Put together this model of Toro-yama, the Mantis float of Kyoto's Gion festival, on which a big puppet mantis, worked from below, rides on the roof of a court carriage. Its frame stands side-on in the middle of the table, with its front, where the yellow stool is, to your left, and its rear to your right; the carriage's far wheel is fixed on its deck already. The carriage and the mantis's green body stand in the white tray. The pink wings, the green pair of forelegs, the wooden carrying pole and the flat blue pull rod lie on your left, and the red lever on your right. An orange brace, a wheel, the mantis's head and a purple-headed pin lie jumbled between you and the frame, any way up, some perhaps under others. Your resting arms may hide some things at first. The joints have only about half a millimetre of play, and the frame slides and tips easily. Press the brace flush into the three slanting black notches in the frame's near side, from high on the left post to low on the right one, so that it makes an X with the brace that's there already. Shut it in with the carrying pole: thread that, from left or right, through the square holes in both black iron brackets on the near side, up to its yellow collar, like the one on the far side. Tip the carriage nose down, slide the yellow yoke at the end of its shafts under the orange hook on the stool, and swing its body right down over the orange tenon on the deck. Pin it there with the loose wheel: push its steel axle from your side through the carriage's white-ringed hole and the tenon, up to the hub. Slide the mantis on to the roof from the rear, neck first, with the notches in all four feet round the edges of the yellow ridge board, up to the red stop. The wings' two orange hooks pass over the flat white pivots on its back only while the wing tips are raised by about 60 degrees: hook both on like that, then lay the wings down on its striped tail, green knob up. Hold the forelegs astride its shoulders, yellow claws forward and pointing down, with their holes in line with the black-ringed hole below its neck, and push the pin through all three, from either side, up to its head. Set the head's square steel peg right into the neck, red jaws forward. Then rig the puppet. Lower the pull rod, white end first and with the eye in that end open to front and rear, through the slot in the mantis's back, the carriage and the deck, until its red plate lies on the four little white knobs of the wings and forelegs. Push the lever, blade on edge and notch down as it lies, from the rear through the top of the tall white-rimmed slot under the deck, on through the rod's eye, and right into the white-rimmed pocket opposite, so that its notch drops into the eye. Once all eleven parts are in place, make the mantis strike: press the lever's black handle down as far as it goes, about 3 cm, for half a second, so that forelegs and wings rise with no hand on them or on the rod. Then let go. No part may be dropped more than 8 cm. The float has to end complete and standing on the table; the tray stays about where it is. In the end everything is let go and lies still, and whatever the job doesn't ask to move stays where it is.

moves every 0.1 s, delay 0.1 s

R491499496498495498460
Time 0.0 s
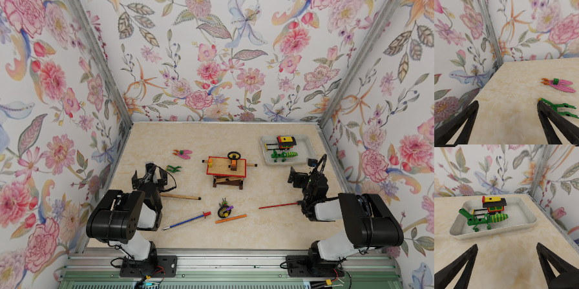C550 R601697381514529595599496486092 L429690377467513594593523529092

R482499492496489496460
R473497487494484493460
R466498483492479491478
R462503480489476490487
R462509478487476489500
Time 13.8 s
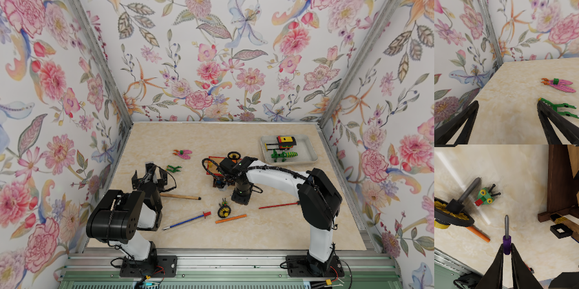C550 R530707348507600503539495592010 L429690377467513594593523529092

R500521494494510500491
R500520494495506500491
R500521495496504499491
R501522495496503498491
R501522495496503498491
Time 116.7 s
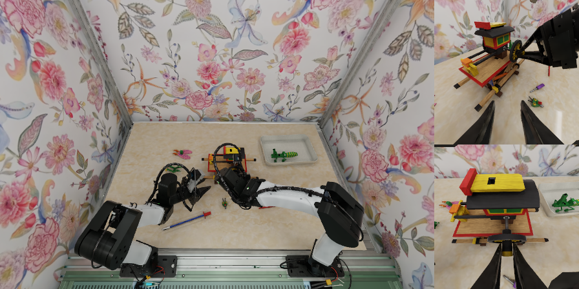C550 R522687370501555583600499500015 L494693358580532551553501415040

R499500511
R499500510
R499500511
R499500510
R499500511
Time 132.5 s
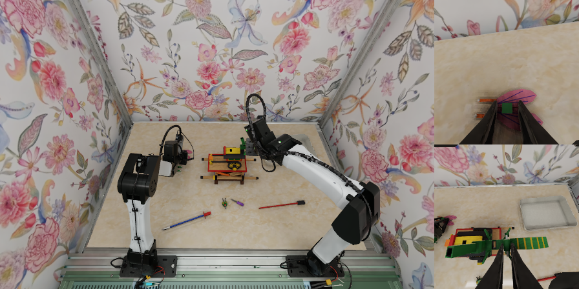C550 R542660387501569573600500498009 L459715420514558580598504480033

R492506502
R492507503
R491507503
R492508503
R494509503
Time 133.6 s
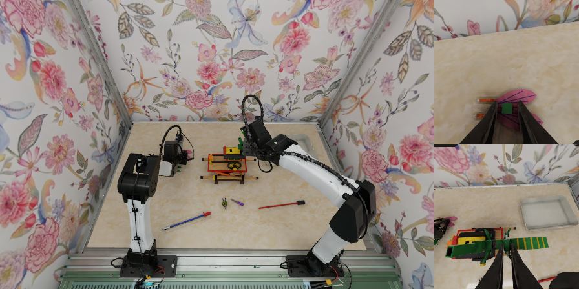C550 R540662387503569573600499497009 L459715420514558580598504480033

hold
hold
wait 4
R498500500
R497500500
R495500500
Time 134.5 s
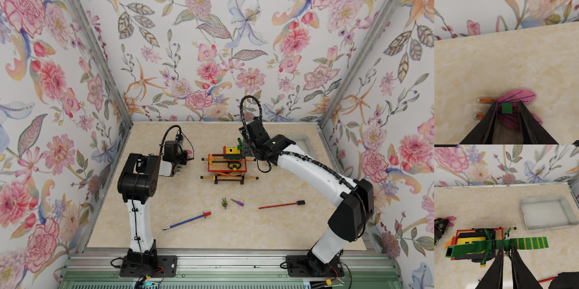C550 R540662387503568573600499497009 L459715420514558580598504480033

R495501499
R497501499
R497501499
R498501499
R498501500
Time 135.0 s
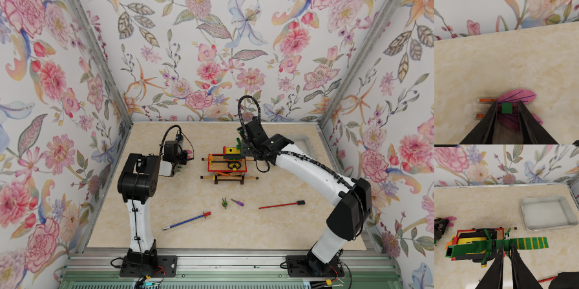C550 R539662387504568573600498496009 L459715420514558580598504480033

R498501500
R498501500
R498501500
R498501500
R498500500
R498500500
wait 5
R498500500
R496500500
R494500500
R493500500
R492500500
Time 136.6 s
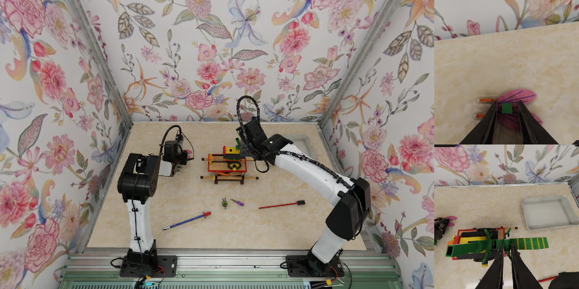C550 R538662387504569573600498497009 L459715420514558580598504480033

R491501500500499501492
R491501500
R492500501
R493501501
R493501500
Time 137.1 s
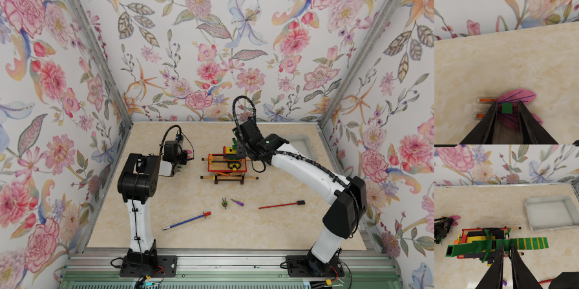C550 R534662387502569573600499498009 L459715420514558580598504480033

R493501500
R494501500
R496501500
R496501500
R497501500
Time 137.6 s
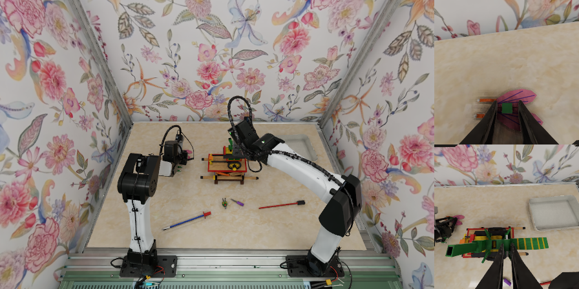C550 R530662387501569573600500499009 L459715420514558580598504480033

R497500500
R499500500500502498492
R499500500500502498492
R498500500501502498492
R496500500
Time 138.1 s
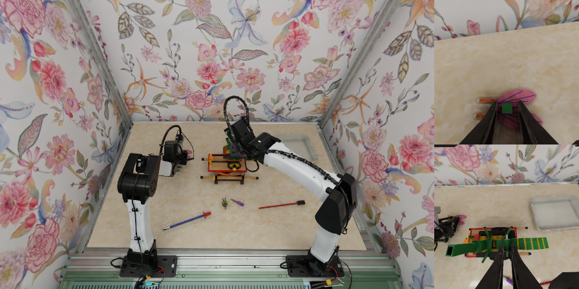C550 R528662387501569572600500499009 L459715420514558580598504480033

R494500500
R494501500
R494501500
R496500501
R497500500
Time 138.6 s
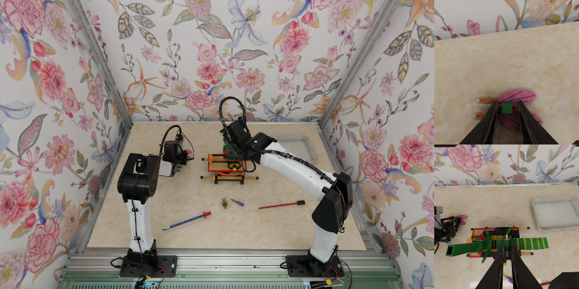C550 R525662387501569573600500499009 L459715420514558580598504480033

R495500500
R495500500
R496500501
R497500500
R497500500
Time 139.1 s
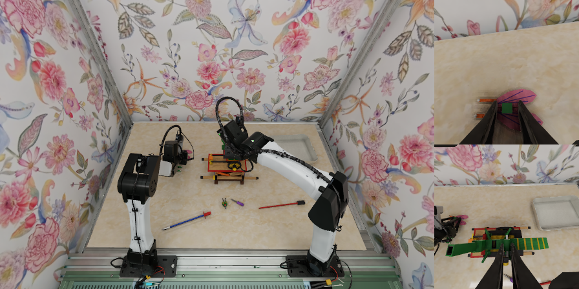C550 R523662387502569573600498498009 L459715420514558580598504480033

R497501500
R497501500
R497501500
R497501501
R497501501
R497501501
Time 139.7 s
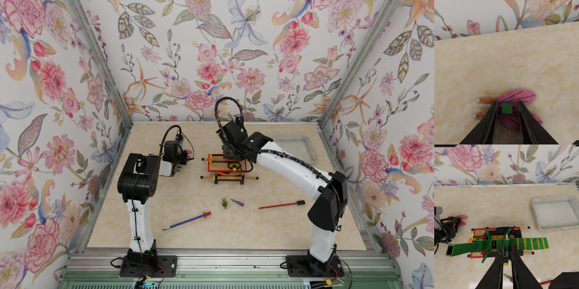C550 R523662387503568573600498498009 L459715420514558580598504480033

R498501501
R498501501
R498500501
R498500501
R498501501
R498500501
R498501501
R500500500
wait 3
R500500500500500500522 L500500500500500500473
R500500500500500500522 L500500501500500500473
R501500499500500499518 L500500501500500500487
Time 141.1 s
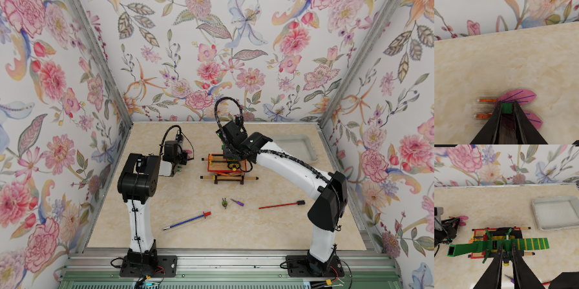C550 R522661388502567574600500497021 L459715420514558580598504480016

R507503496497500496500 L500500500500500500493
R509504495497501495500 L500500500500500500493
R509504495497501495500 L500500500500500500493
R508496488497500496500 L501486501
R507487480498500497500 L502472501
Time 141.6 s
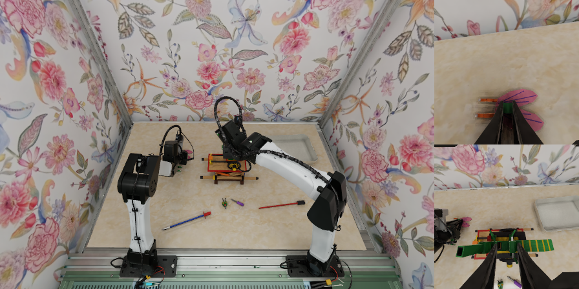C550 R521662387501567574600501498030 L459715420514558580598504480013

R506488476499497498500 L507459503500499498490
R507488474501494499500 L512446507502499496490
R512489475502493500500 L516443510503498495490
R514495478502489501500 L517447506502498494490
R510501481502486502500 L517453501500497493490
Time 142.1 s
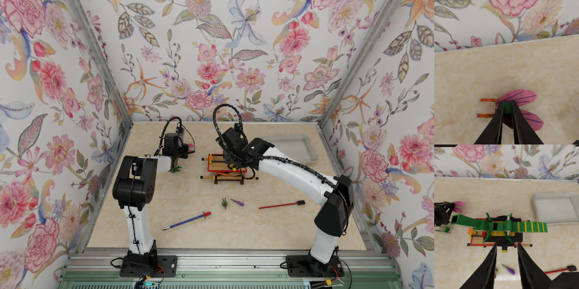C550 R524664379501571571600496503030 L462701421516557581598502480013

R508508483502483502500 L515455498499497493490
R505509485503482503500 L517453497500496492490
R504508486504481504500 L519450497500496492490
R503506487504481504500 L519450497501496491490
R503505488504481505500 L522452496501496490490
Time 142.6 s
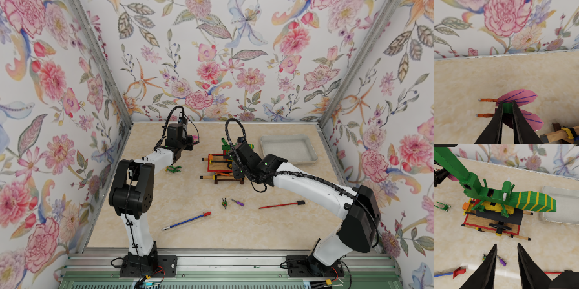C550 R528673369488573567597495522030 L470686421520555581598493480013

R502506487504481505500 L523454495501495489490
R502508486504480504500 L524456495500495489490
R502508486504480504500 L527456494500495487490
R502508486504480504500 L528456494501494486490
R502508486504480504500 L528457493501494486490
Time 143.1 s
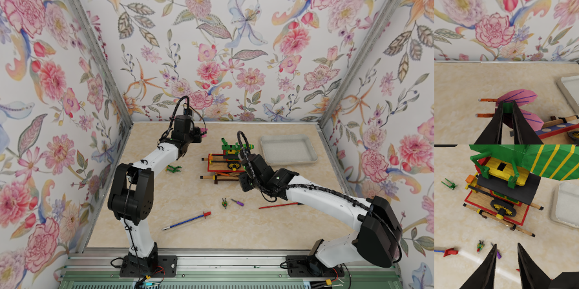C550 R531682362473574562590497543030 L482672419526552581596480482013

R501509485504480504500 L529457491501494485490
R501509485504480504500 L528456490501494484490
R501509485504480504500 L527455489501494484490
R502509485504480504500 L526454488501494484490
R502510484504479504500 L526453486501494484490
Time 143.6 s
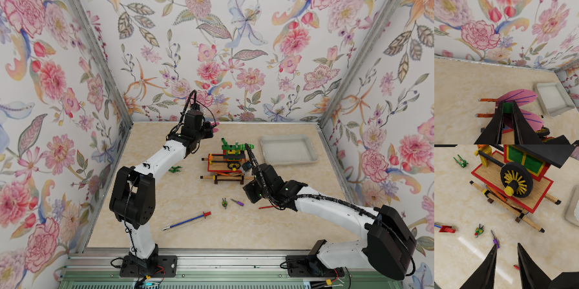C550 R534692355461575553579498561030 L495661415533548581592464485013

R502511484504479504500 L525454485500495484490
R502511483504479504500 L525454483500495483490
R501511483505479505500 L524454482500495483490
R501511483505479505500 L522456481499495483490
R500508485505481505500 L522455479499495483490
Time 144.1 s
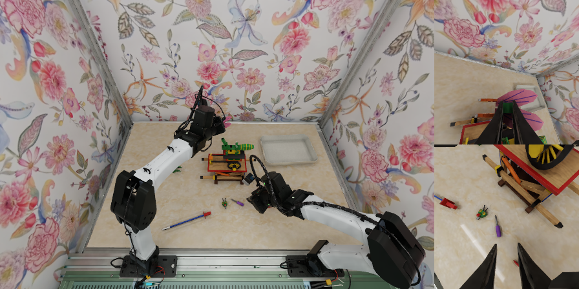C550 R537701348450576542565500576030 L508648409540543581584447487013

R498504488505483504500 L521454478498495482490
R497501490505485505500 L520455477498495482490
R497497494505489505500 L521464473498496481490
R497495497504492504500 L523474470497496479490
R497492500504495504500 L518482474497496482490
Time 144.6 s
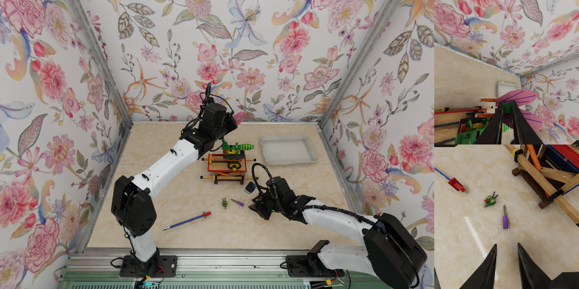C550 R538707343444575534552501585030 L520637401547537580571431490013

R497491501504496504500 L514498478497496483490
R498491502504497504500 L510507483498495485490
R498492501503497503500 L508511485499496486490
R499493501503498503500 L507503489501496487490
R499497499 L505495492503496488490
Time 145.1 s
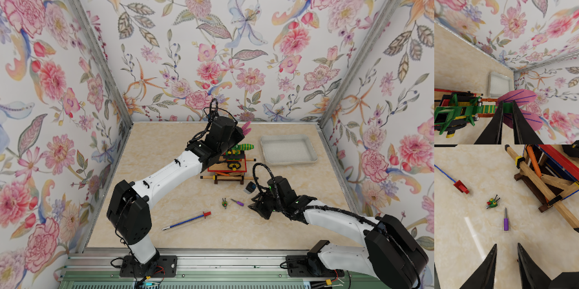C550 R537705344441573534550500587030 L526643391552537577561421497013

L501490496504496489490
L499489498504496491490
L498489499504497493490
L498490499504497495490
L498492499504498496490
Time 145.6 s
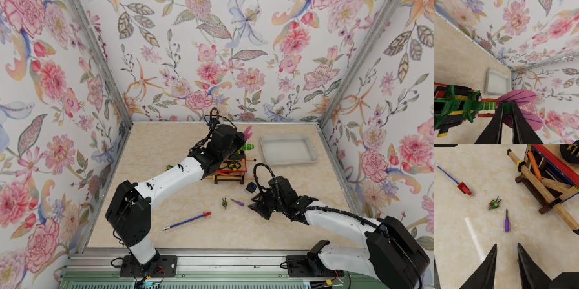C550 R537704343439572534549499587030 L528647389553534578555417499013

L498493499504498496490
L497495500504498496490
L498494500503498496490
L498493500503498497490
L498494499502498498490
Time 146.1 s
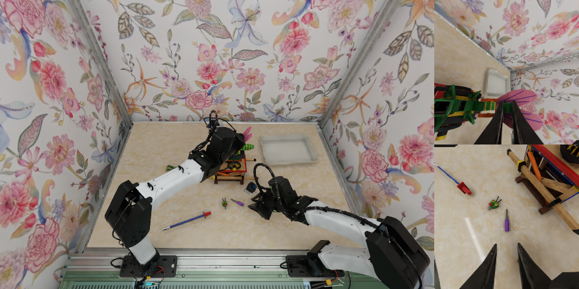C550 R537705343439572534549499587030 L528648389553531579554416497013

L498494499502498498490
L498494499
L498494499
L499493499
L499493499
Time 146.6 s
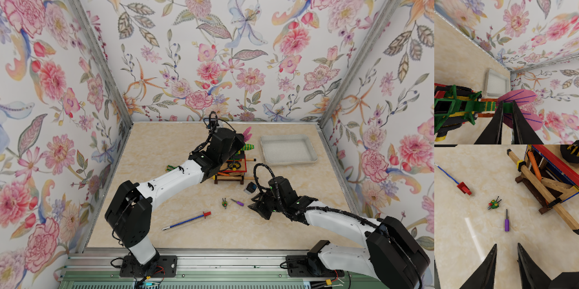C550 R537705343439572534549499587030 L528648389553531579553415498013

L499493500
L498495501
L499498501
hold
hold
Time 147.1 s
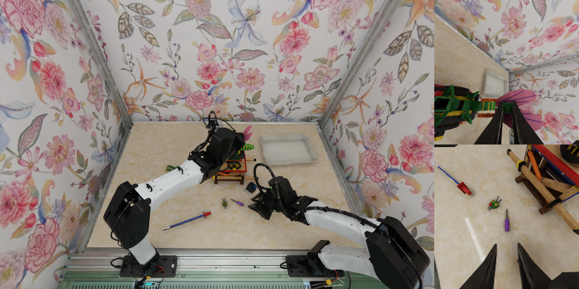C550 R537705343439572534549499587030 L527646389552529580552415497013

hold
L499503502
L498505502500501501490
L499507502
L499509502
L499509502
L500509502
L500509502
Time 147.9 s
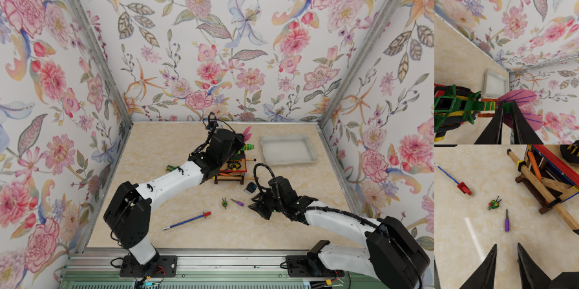C550 R537705343439572534549499587030 L527648389552529580552415497013

L500509502
L500508502
L500508502
L500506502
L500506502
